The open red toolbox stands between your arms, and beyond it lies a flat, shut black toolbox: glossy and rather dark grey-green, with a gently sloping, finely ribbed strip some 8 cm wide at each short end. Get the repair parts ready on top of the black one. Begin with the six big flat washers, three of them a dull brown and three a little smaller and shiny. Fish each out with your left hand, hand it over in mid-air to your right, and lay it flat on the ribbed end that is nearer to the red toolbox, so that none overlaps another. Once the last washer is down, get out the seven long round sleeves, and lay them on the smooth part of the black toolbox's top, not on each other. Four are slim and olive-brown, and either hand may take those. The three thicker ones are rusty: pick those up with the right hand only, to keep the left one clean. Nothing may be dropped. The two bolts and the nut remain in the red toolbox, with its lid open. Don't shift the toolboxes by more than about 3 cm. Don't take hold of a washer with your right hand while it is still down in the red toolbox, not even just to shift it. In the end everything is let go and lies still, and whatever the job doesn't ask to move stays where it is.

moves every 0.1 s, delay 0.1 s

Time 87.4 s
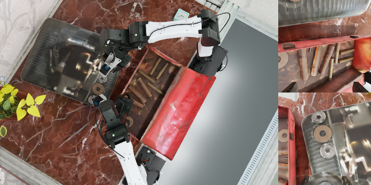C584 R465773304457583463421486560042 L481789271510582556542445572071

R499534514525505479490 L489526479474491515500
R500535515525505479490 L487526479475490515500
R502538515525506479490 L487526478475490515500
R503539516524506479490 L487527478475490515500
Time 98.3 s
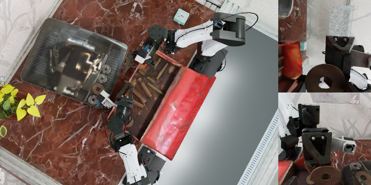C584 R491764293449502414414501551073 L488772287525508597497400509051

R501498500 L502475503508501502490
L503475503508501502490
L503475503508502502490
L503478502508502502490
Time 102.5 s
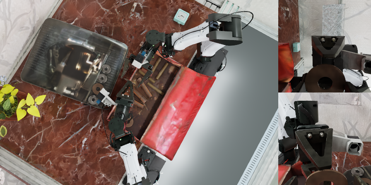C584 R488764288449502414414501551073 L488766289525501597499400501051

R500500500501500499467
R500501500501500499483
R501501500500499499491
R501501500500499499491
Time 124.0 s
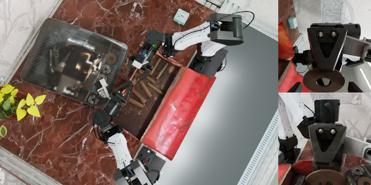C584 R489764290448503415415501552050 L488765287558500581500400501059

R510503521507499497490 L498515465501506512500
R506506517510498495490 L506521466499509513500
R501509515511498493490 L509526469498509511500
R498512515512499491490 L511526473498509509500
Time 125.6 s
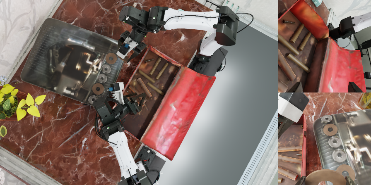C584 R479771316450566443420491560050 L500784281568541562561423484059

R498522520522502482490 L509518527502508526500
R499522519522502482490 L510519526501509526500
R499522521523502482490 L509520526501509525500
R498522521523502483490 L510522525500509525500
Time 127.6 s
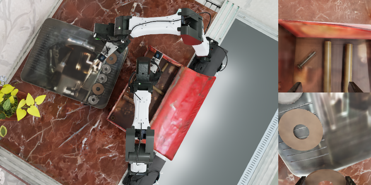C584 R469793335481598509423479560050 L514809312528582550587500450059

R507512497499499494490 L501524495497501501500
R507512497499499494490 L501522495497501501500
R506510497500499495490 L502519495
R505507497500499496490 L502516494
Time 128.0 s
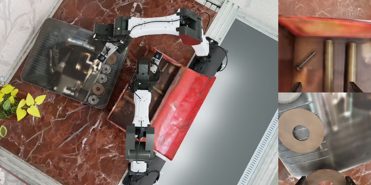C584 R469795335483598509422481560050 L513811313528582550587501451059

R505503497 L502515494497501500500
R504502498 L502515493497501500500
R503501500 L502515493497501500500
L502513494497501500500
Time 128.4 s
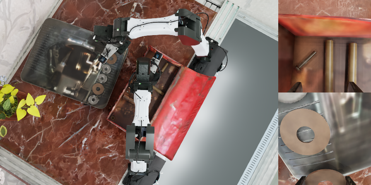C584 R470796334485598509421483559050 L513813312528582549587500450059

L502508496
L501502499
hold
hold
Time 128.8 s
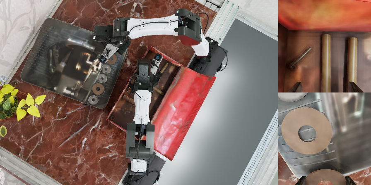C584 R470796334485599509421483559050 L514815311528583548587500450059

hold
R498500497 L501499500500501499473
R497500494500501501490 L501499500500501499473
R497500494 L501499500500500499485
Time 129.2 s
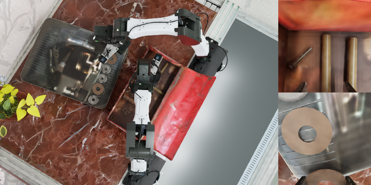C584 R470796334486599509421483559050 L514815311528583548586500450033

R497500496
R497501499
R497502501
R497503501
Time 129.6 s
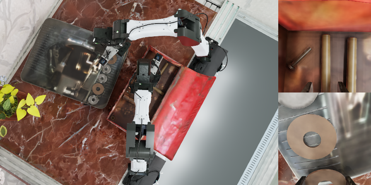C584 R470797333486599508421484559050 L514815311528583548586500449032

R497505501
R496506501
R496504501
R495501501
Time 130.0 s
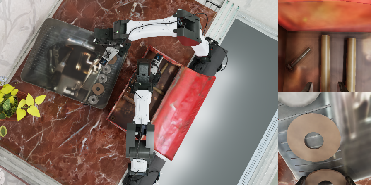C584 R471798333487599508421484559050 L514815311529583548586499449032

R495499501
R496499501
R496499501
R497499501
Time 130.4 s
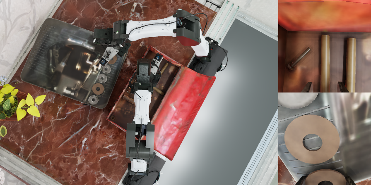C584 R470798333486599508421484559050 L514815311529583548586499449032

R498499501
hold
R499499500500500500514
R500499500500500500512
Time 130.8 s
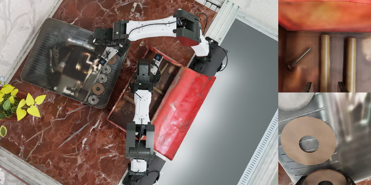C584 R470798333485598509422482560053 L514815311529583548586499450032

R500499500500500500508
hold
hold
hold
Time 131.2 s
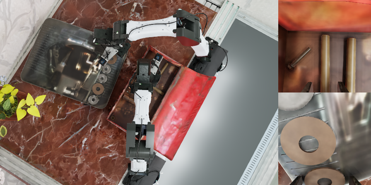C584 R470798333485598509422482560062 L514815311529583548586499450032

L500504500
L500507500
L501510500500501500500
L501512501
L501514501
L501515500
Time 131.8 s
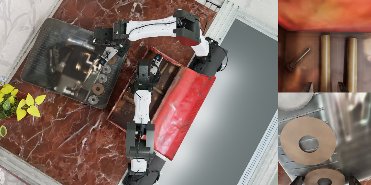C584 R470798333485598509422482560062 L514817311529583548586499450032

L501513499
L501509500
L501506500
L501505500
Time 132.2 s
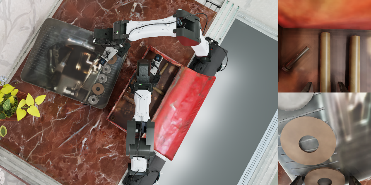C584 R470798333485598509422483560062 L514819311529583548586499450032

L501505500
L501506499
L501505499
L501503499
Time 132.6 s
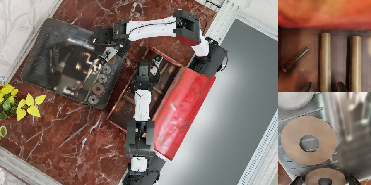C584 R470798333485598509422483560062 L514820311529583548586499449032

hold
hold
hold
L500500500501501501468
L500501500500501501468
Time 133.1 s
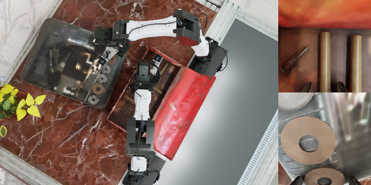C584 R470798333485598509422483560062 L514820311529583548586499449013

L500501500500501501487
L500500499500501500488
L500500500500500500488
hold
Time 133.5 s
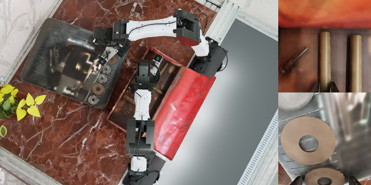C584 R470798333485598509422483560062 L514820311529583548586500449013

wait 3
L500495500
L501490501
L500483501
L500475500
L498470498500498500490
L496466497502496500490
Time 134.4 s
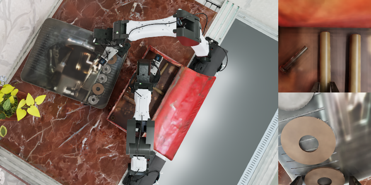C584 R470798333485598509422483560062 L514819310529584545586498449013

R500494500 L494463497503495500490
R500488500 L491463498504494500490
R501478500499502501500 L487465494504492500490
R504471501499505501500 L483468490503491501490
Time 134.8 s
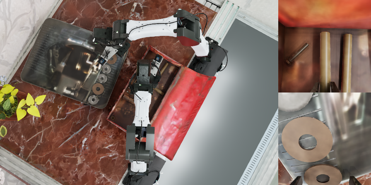C584 R469795333484598509422482560062 L514813308529584547587498450013

R515470502498510502500 L476468483502488501490
R525469503498514503500 L468466479502485501490
R530470503497515503500 L464467478502483501490
R533475504497516504500 L461469477502481501490
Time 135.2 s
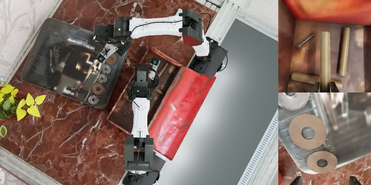C584 R473787333482598509429481567062 L508806302524584549591498458013

R533483505497516503500 L461472476502480501490
R534491505497517502500 L459475474501480501490
R532493505498518503500 L458476474501478501490
R532493504498519505500 L457476473502477501490
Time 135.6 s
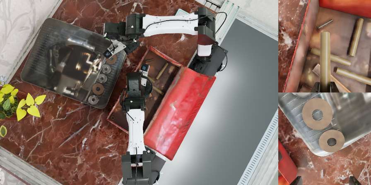C584 R482782333481598509440481577062 L498800294515584552597498474013

R528494503498518505500 L461479475502479501490
R524495497498519507500 L461479474501478502490
R521497492498520507500 L460479474501477502490
R519500490498518506500 L463481476501479502490
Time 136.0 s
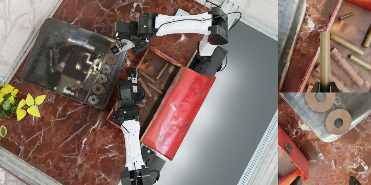C584 R492781332480597510455482587062 L487796287505584555600499492013

R514501485498518507500 L462481473501478501490
R510503482498520507500 L461481472501477501490
R507504483498518507500 L465483474501479501490
R504504482498520507500 L464482473501478502490
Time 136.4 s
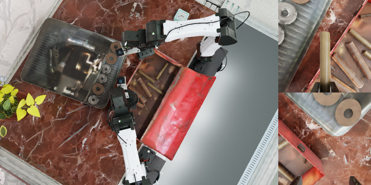C584 R496782325478597511468482593062 L477791279495584555599499512013

R503504482498521508500 L463482472501477502490
R502503484499519508500 L467484474501479502490
R501504483499520508500 L463483475501478502490
R499504483499522509500 L460482476501478502490
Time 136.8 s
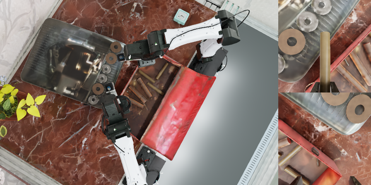C584 R498784319477596513484483597062 L468788273485583553596498529013

R498504485499520508500 L463482479501479502490
R498507484498521508500 L460477491502478503490
R497509483498523508500 L457471504503478504490
R497510485499519506500 L459473508504480504490
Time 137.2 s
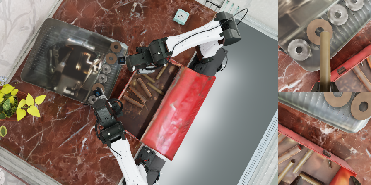C584 R498784311473595515502485599062 L458786269477585548589499546013

R497512484499520506500 L463480517503478504490
R496511484499521506500 L468485524502477503490
R496510485500519506500 L471484528502478503490
R495509483499520507500 L475484533503478504490
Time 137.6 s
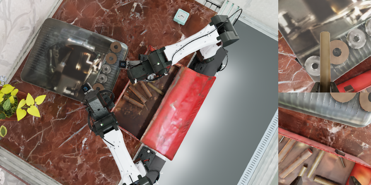C584 R498788304474595518517487598062 L449785277469585542580499561013

R493506482499521508500 L479484534503477505490
R491504482499520509500 L482485532503478505490
R491505478499521510500 L481487533503477504490
R492508477499523510500 L480487532502476504490
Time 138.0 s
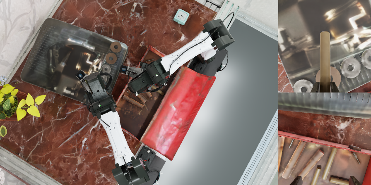C584 R498791298473594520532489594062 L447785288463585537571499571013

R493507482499519508500 L482486524502479505490
R493511480499521508500 L483489525502480505490
R493515478499523509500 L484492524501479504490
R494512482500518508500 L484490519501483504490
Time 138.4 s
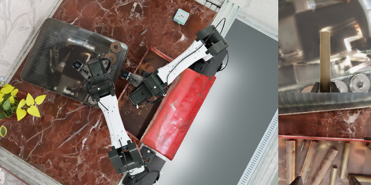C584 R496795288472593523550494586062 L443785301457585531557499582013

R496519485500518507500 L485497519500483504490
R495520490500519508500 L486501514499484504490
R493521489500517508500 L486500517500485505490
R494521492500513507500 L488505509500487505490
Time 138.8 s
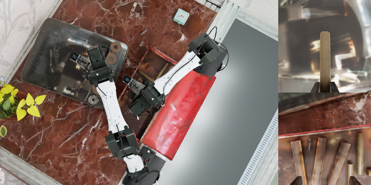C584 R497802282474593527563496577062 L441789310454585526548499588013

R494517497500510507500 L490506501500489505490
R493514501501508507500 L490503498500490505490
R496515503502505505500 L490502499501491506490
R499515505503504503500 L490500500501492506490
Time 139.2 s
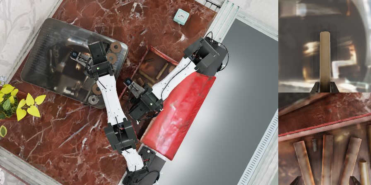C584 R495806280472592526570501572062 L441794311453585522543500590013

R500514507504502502500 L491499500501494506490
R499513507504501502500 L491499499501494506490
R500514507504501502500 L491500498501495506490
R500515507504501502500 L491503497500495505490
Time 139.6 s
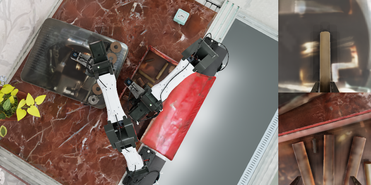C584 R495808280471592526571502571062 L441795312452585522541499591013

R500513507504500502500 L491503496500496505490
R500510507504500502500 L491499497500496505490
R500507507505500501500 L491497497500496505490
R500506507505500501500 L492497496500496505490
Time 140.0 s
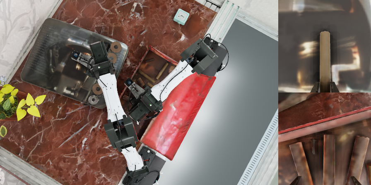C584 R495810280471592526571503570062 L441797312451585522541500591013

R501506508505500501500 L492497496500496504490
R500504507505500501500 L492496495500496504490
R501504507504500501500 L493496495500496504490
R501503505 L494496496499497503490
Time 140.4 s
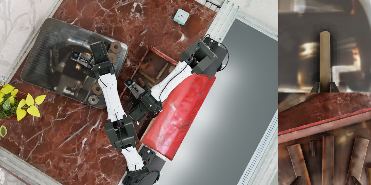C584 R495811281471591528571501570062 L440797312450584521539500592013

R501502503 L496496498
L497496499
L499496500
L500497500
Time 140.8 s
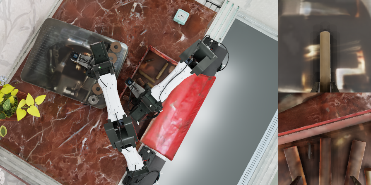C584 R495812281470591530571500570062 L439797311448583520538502593013

L500497501
L500497501
L500497502
hold
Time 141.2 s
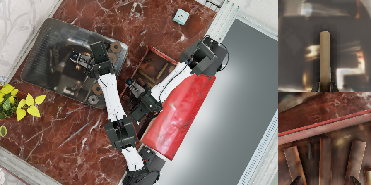C584 R495812281470591530571500570062 L439796311447583520537502593013

hold
hold
L501502500
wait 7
R500500500500500500471
